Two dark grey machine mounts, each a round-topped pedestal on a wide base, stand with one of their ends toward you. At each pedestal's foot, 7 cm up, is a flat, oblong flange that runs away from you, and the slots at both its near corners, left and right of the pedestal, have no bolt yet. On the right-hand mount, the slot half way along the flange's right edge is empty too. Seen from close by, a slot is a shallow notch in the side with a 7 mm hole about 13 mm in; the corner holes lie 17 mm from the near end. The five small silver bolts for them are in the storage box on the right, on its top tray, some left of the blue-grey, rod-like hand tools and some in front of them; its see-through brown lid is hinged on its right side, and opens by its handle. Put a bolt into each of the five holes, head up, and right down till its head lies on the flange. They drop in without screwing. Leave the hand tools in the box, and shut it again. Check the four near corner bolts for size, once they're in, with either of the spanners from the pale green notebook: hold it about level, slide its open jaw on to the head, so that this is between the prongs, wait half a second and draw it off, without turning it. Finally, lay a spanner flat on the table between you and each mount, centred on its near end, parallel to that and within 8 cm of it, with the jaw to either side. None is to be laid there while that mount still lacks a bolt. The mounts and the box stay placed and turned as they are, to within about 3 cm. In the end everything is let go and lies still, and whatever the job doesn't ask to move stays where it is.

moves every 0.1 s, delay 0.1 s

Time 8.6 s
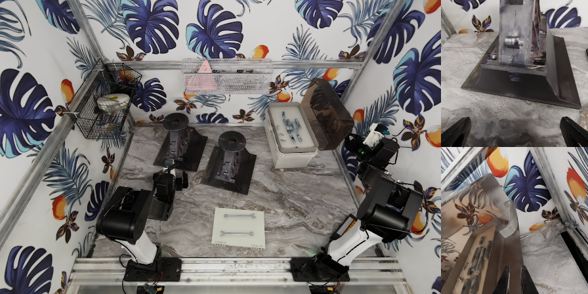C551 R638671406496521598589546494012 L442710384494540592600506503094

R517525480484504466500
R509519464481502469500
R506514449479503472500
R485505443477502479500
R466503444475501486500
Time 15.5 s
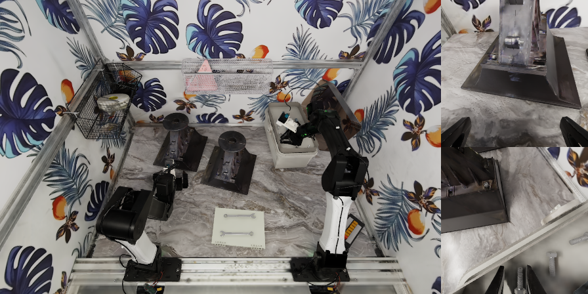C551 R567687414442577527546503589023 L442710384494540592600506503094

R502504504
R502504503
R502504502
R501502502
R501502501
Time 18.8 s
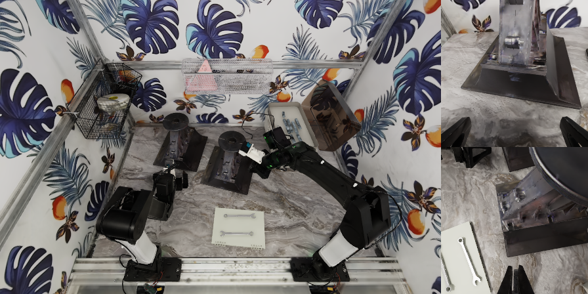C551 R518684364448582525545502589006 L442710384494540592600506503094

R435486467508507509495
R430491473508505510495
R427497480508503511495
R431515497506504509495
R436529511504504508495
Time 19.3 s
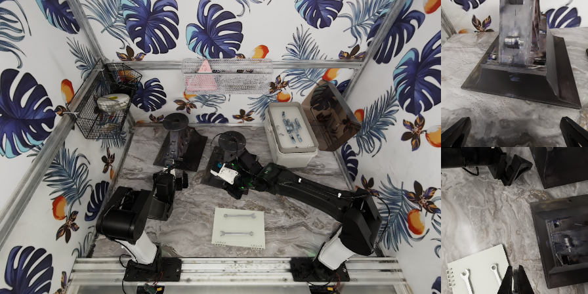C551 R494691350446580525543500590006 L442710384494540592600506503094

R445529521505505508495
R448520526506504510495
R459505522507503512495
R466497516507502512495
R476494509507501511495
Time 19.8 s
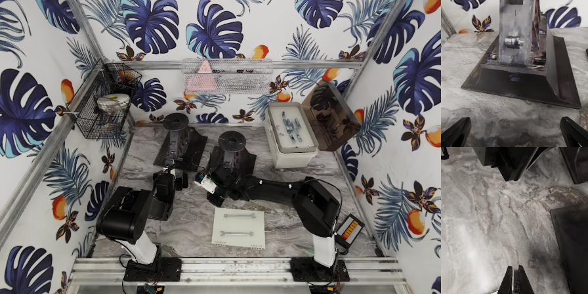C551 R483713355450583526546500589006 L442710384494540592600506503094

R481496506506501510495
R486500504505501508495
R489502502503501507495
R489500502503500507495
R488497502503500507495
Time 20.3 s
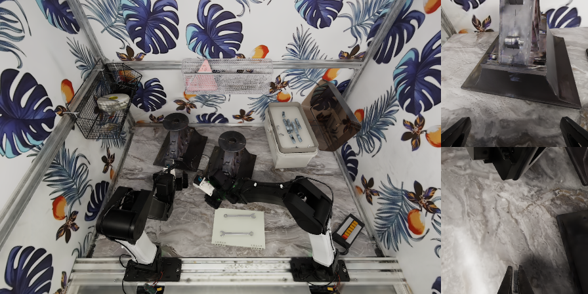C551 R481720356448581527546500589006 L442710384494540592600506503094

R488496502504501507495
R489497502504501507495
R491499501503501506495
R491500501502500505495
R490494501502500505495
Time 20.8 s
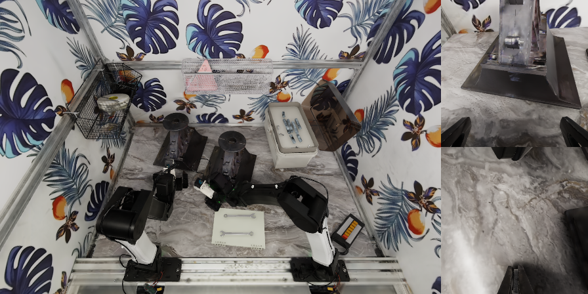C551 R480724356447580528546500589006 L442710384494540592600506503094

R492494500502500504495
R494494499501500503495
R494494499501500503495
R495494499501500503495
R495494499501501503495
R495494499501501503495
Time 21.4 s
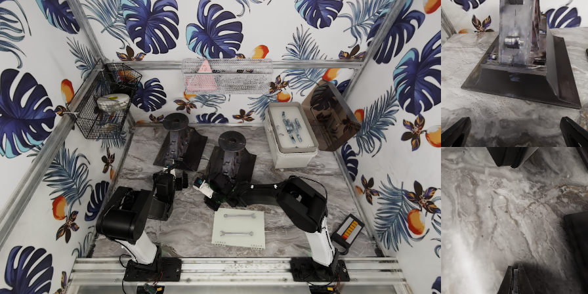C551 R480724357446579528546499589006 L442710384494540592600506503094

R496495499
R496495499
R498495500
R498495501
R499495501
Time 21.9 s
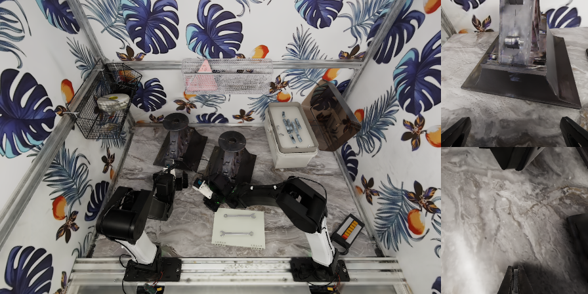C551 R479724356445578529547500588006 L442710384494540592600506503094

R499495501
R499495501
R499495501
R499495501
R499495501
R499495501
R499496501
R499496501
R499496501
R499496501
R499496501
R499496501
R499497501
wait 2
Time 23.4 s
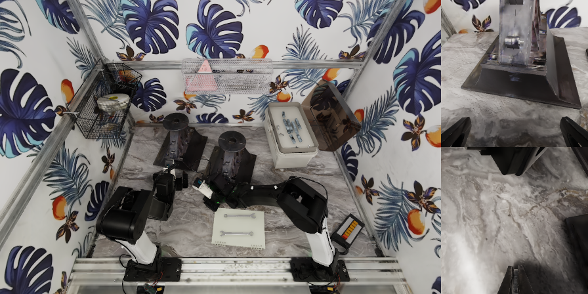C551 R479723356445578529547500588006 L442710384494540592600506503094

hold
R500499500500500500514
R500499500500499500514
R503501498499500498512
R507505496498500496500
R508490498497503496500 L500507497496501502500
R508476500497505497500 L499514494493501504500
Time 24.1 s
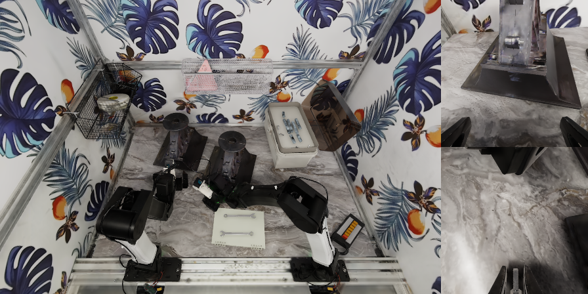C551 R480722356446579528547500588019 L442711384494541591600507503094

R529463501496514498500 L503515481488505509500
R549457501494521498500 L508513469485509513500
R574467497491528496500 L517502449483515518491
R589483495488532492500 L523494434481519522491
R596497494486533490500 L526493423477522526488
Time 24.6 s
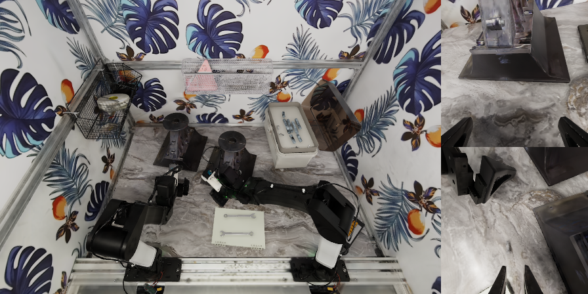C551 R495703356450578538565504576019 L448708373500550587598519489085

R595501492485533489500 L524500416473523529493
R593498495486532490500 L522510413468526534489
R591495500486532491500 L521510415467529536492
R589494507486531492500 L521507427470532536488
R588496510486531492500 L520504437474534535492
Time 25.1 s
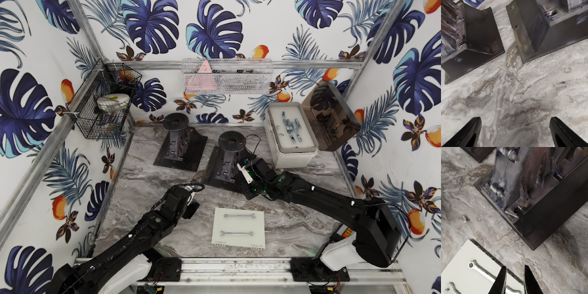C551 R528694359470584545590508544019 L466701345516571569574538444068

R584495515485530492500 L517506454478536534488
R579489520487529493500 L518506466480538531492
R575485527488528494505 L515511482480539529488
R573489528487527494505 L515512491480540526492
R571496530484527494500 L512514504480541523488
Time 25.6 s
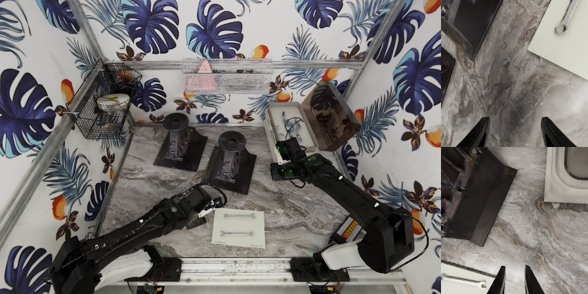C551 R559684372492589546600507504023 L476703335511591541524538410049

R569499529482527495500 L508517514480541522492
R567498531483526496500 L506520522479540520489
R565496532485525496500 L507521525478539519493
R556498528487521497500 L508517524481534515491
R548501524488518497500 L507515521483530513494
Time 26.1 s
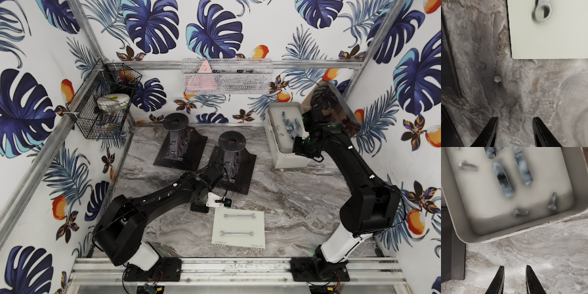C551 R587675393509592538594504467023 L481712349498599515473514405031

R536506514488514498500 L503511512486523509494
R528510509489511499500 L500508507487518508500
R520513503489508499500 L498506501489513506500
R516514501490506499500 L497504499491509505500
R511515499491505499500 L496503495492505504500
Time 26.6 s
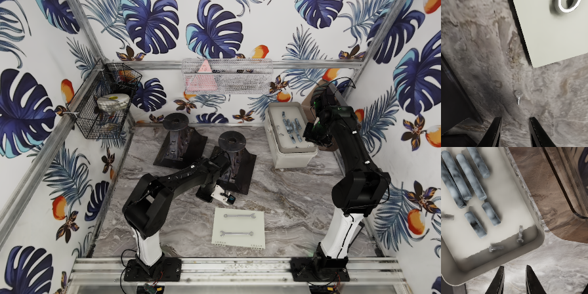C551 R595672399513593535591503458023 L484715355493599508455504411027

R509517496492503499500 L495502493493503503500
R507518494492503499500 L494501492494501502500
R506518495492502499500 L494501492494501502500
R506517495492502499500 L494501492494500502500
R506517495492502499500 L494501492494500502500
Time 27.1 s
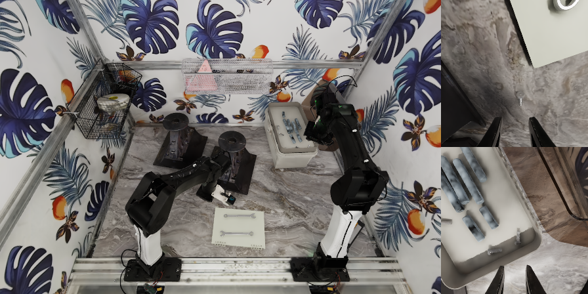C551 R596673399514593533590502457023 L483715355492599507453502412027

R505515496494502500500 L495501493495500501500
R504509498496502500500 L497501495497500501500
R502503499 L499500497
hold
hold
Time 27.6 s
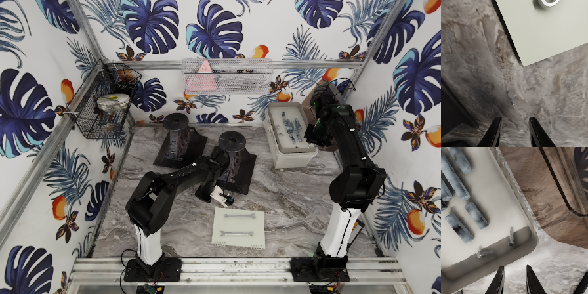C551 R597676398515595527589499455023 L482715353490600502453498412027

hold
hold
hold
hold
hold
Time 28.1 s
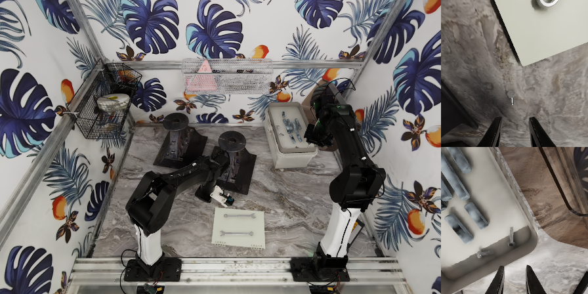C551 R597676398515595527589499455023 L482715353490600502453498412027

hold
R499499503502499500500 L508503501
R499498505 L514505502502499499500
R502506512503500500500 L513510503
R505514518 L509512501
R506523520 L504515501
R507528520 L501518499
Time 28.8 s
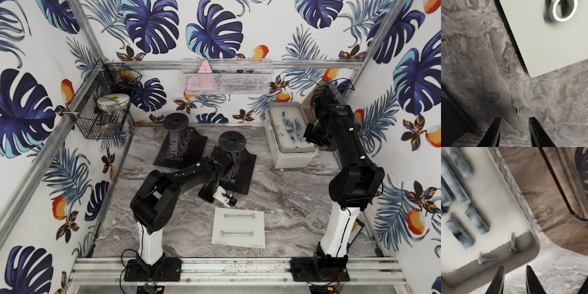C551 R598680402515595528589500454023 L486718355492600504453500412027

R505527514500500500500 L499519497499499500500
R502524509 L498518496
R500520505 L498515496
R500517502499499500500 L497514495499499501500
R500510502 L497511495
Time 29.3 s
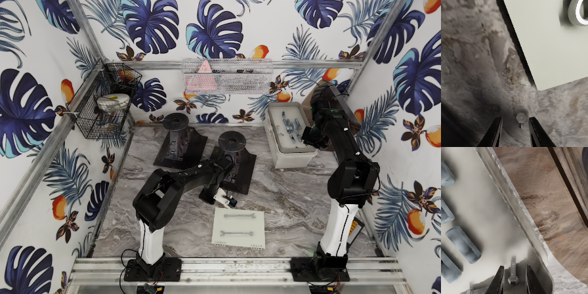C551 R599688404515595527588499453023 L485722354491600503453499412027

R500505502 L497508496
R500505501 L497506495
R499505501 L497505495
R499505500 L497506495
R499505500 L497505495
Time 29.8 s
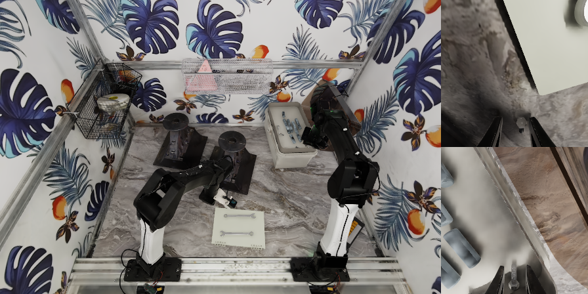C551 R599688405515595528588499453023 L485723354491600503453499412027

R499505499 L497504496
R499503500 L499502498
R499503500 L499502498
R499503499 L499502498
R499503499 L499502498
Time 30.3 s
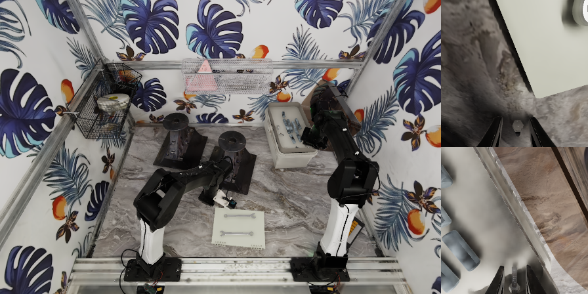C551 R599688405515595528588499453023 L485724354491600503454498411027

R500503498 L499502498
R500502498 L499502498
R499502498 L499502498
R499502498 L499502498
R499502498 L499502498
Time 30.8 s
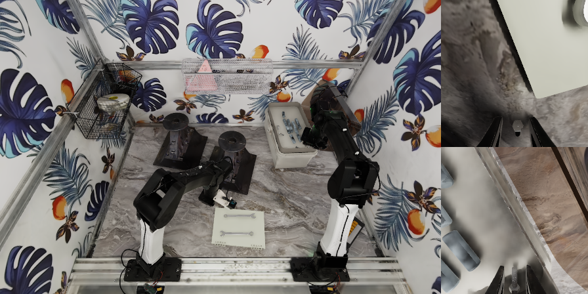C551 R599688405515595528589499454023 L485724354491600503454498411027

R500502498 L499502498
R499502498499500500477 L499501498500500500473
R500501498499500500477 L499501498500500500473
R500502493496500500491 L494501492497501503490
R501503488494500500500 L492500488495501504491
R500491484495500500500 L497488490495499501491
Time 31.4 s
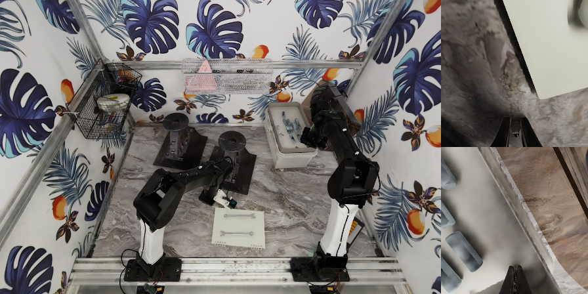C551 R599688406515595529589500454004 L485724354491600504455499411010

R499478480496500500500 L502476491495498498491
R489463474500498500497 L503458496498491488491
R479447472505496500497 L507442508504484477491
R459455465507491500497 L502440512507476469491
R440466461509487500497 L493449512507472466491
R430483457507484500497 L489465506504471465491
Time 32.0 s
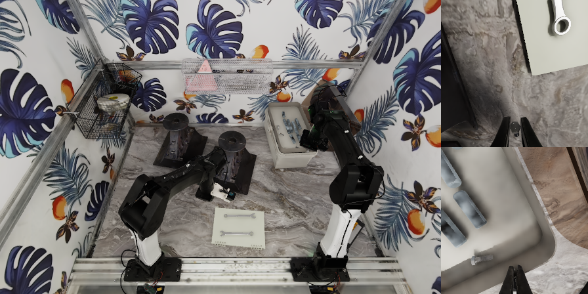C551 R589683392513596524593497462004 L483710354512599505474508404010

R430491463508485501497 L492472506504472464491
R433493470510487502497 L493469513506474462491
R434492472511488502497 L493463520509475460491
R433490473512488503497 L487459529512477459491
R432490473512487504497 L481458534514478459491
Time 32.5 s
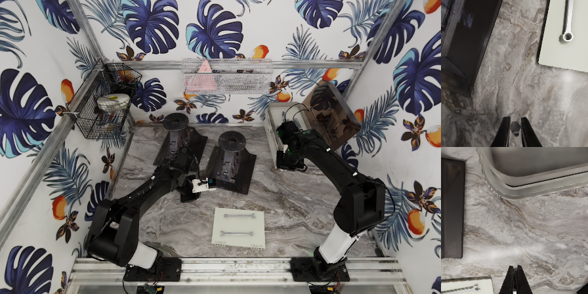C551 R560690372507597523599495489004 L473705354546587517518510402010

R431492473511486505497 L469458544517480460491
R430493474510486506497 L459459550518481462491
R427493475510483506497 L452460558520484465491
R425494476509482507497 L449463561520486468491
R422498478507477506497 L448466562520489471491
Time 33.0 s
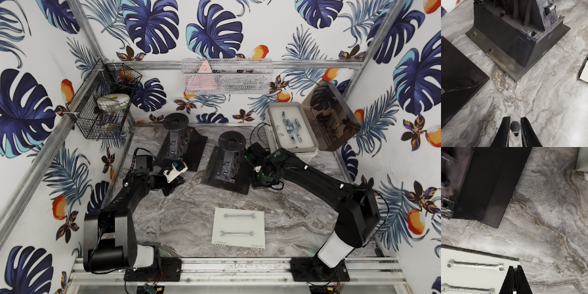C551 R532694356499596527598496519004 L453700370566559546555504416010

R420503479505474505497 L445461565522490474491
R417505485504467505497 L444458567524491478491
R412500490504460507497 L442459564524491481491
R415496503503457509497 L453468554520493486491
R420494513503455509497 L463476546517494490491
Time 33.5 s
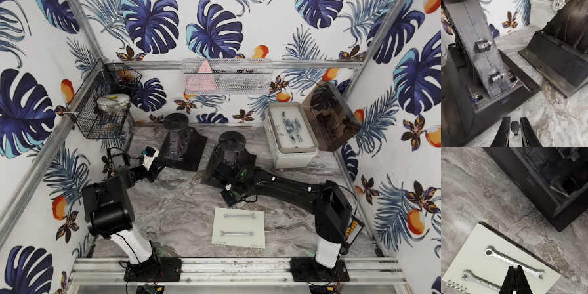C551 R504704347490597521581495558004 L431699391568532566571494429010

R426493523504459510497 L482481536514498494491
R429492528505463511497 L495485529512500498491
R443497524505472511497 L501486522510501500491
R457503520504480510497 L504486518509502501491
R476507511503488508497 L502485515509502502491
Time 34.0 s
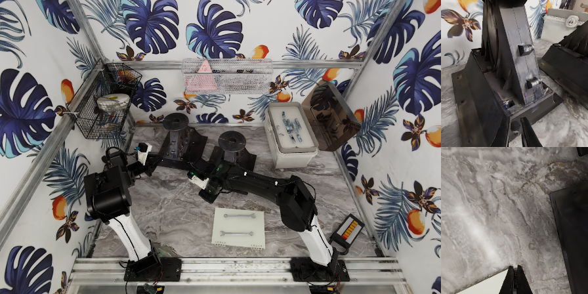C551 R483711354478596515551498586004 L429701399568524569572491431010

R482507509502493507497 L499484513509501503491
R484503507503497508497 L496483511509500503491
R486504506502498507497 L496484511508501503491
R488505506502499507497 L496485510508501503491
R487503506502499507497 L496485509507501503491
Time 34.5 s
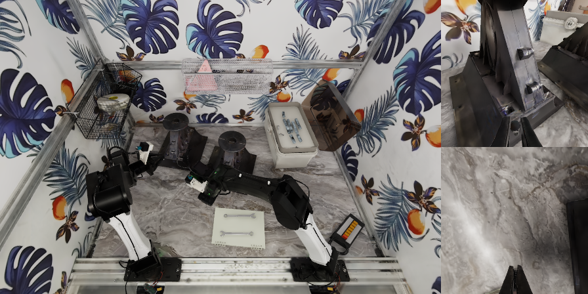C551 R482719354477596514546498589004 L429700400569523569572492431010

R487503507502500507497 L497487507506501503491
R486502507502500507497 L499491504504501502491
R488503506501500506497 L500495502503501501491
R490503505501500505497 L500498500
R490498505501500505497
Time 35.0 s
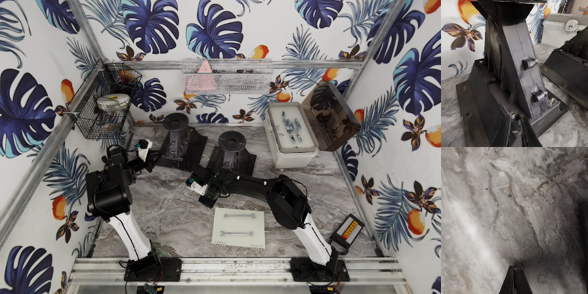C551 R482724354477596514546498589004 L429697402569520570572497430010

R489494505501500506497
R489494505501500506497
R489494505501500506497
R490494505501500505497
R490494505501500505497
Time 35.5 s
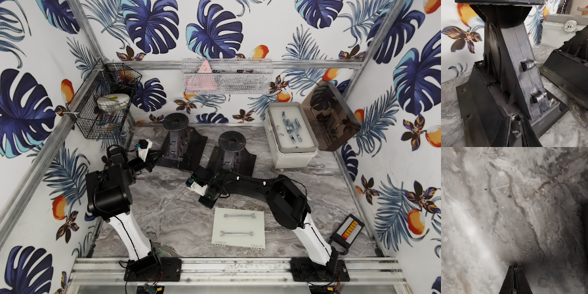C551 R481724354476596514546498589004 L429697402569520570571498430010

R492494504501500504497
R494495503500500503497
R495495502
R497495502
R497495502
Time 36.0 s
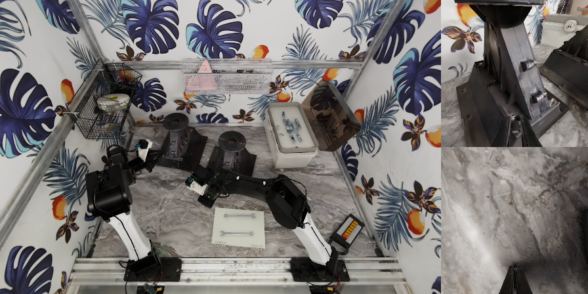C551 R480724355474595514546500589004 L429697402569520570571498430010

R497495502
R498496502
R499497501
hold
R502501499
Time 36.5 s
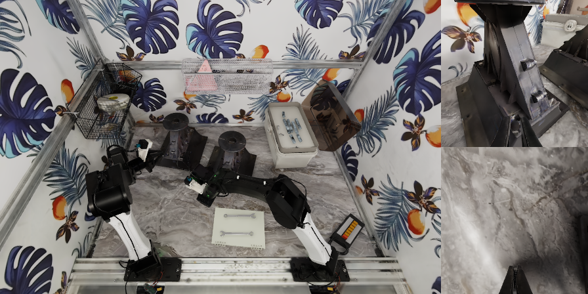C551 R478723356472595515546500589004 L429697402569520570571498430010

R502501499
R502501499
R502501499
hold
hold
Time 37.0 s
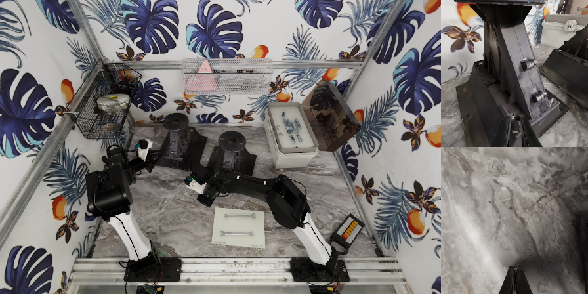C551 R479723355473595514546500589004 L429697402569520570571498430010

hold
L504500505500499501491
L508500510501498501491
L511501512
L512501513501499501491
L509501511
L504501509
L501501508
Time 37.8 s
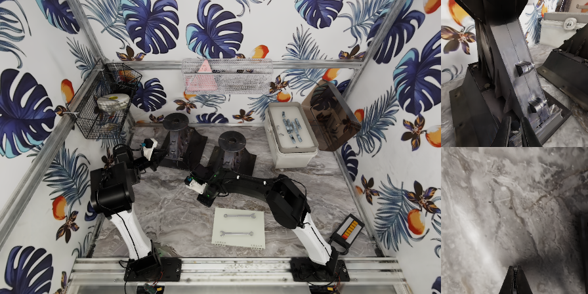C551 R479723355473595514546500589004 L434699405570520569570499429010

L499501507499498500491
L499502506
L499502505
L500502504
L500501503
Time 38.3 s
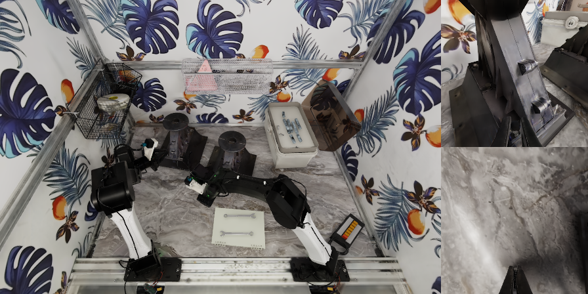C551 R479723355473595514546500589004 L433700406570520569570499429010

L500500503
L500499504
L500499504
L500499503
L500499503
L499499502
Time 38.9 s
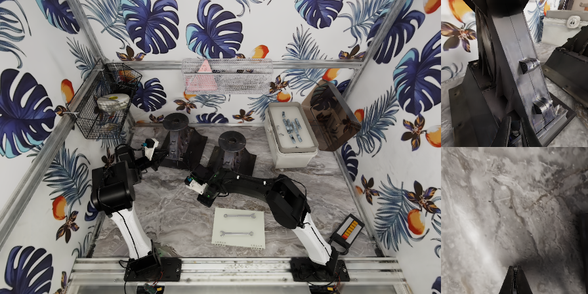C551 R479723355473595514546500589004 L433700406569521569571498430010

hold
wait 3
L500501499499500499491
L500502499498500499491
hold
hold
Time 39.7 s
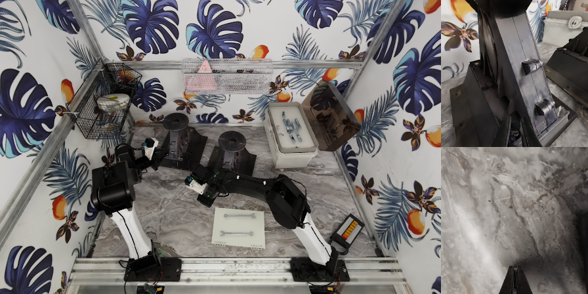C551 R479723355473595514546500589004 L433700407569521570572498430010

L501501499
L500502499
L501501499
L500501499
hold
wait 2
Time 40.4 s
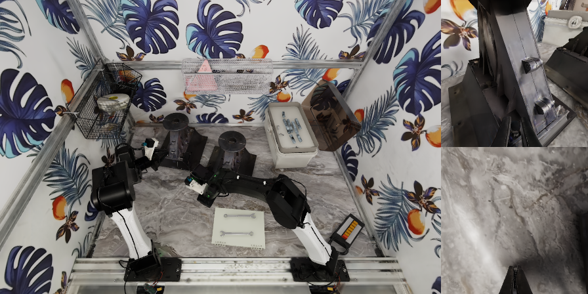C551 R479723355473595514546500589004 L433701406569522569572496430010

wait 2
L500500500
hold
L500502500
L500504500500500500491
L500506500
L500508500499500499491
L500506500
L500503500
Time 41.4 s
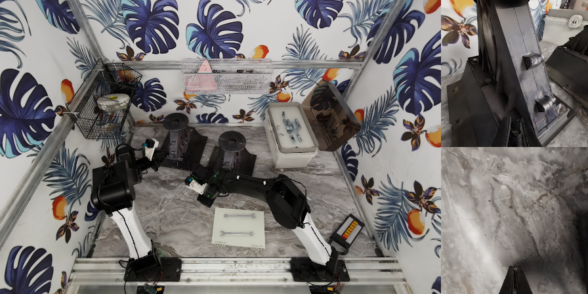C551 R479723355473595514546500589004 L433702406569522569572495430010

hold
hold
hold
hold
hold
hold
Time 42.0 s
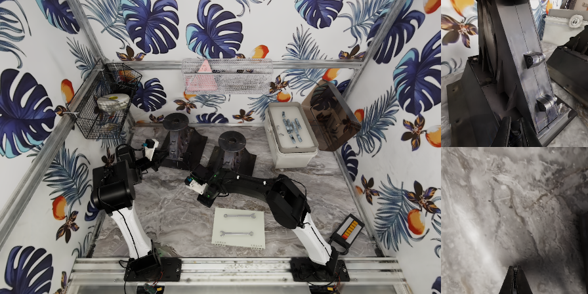C551 R479723355473595514546500589004 L433702407569522569572495430010

hold
hold
R500499500500500500514 L500501499500500500514
R500499500500500500514 L501502499499500500509
R503500498499500498511 L502504496498501500507
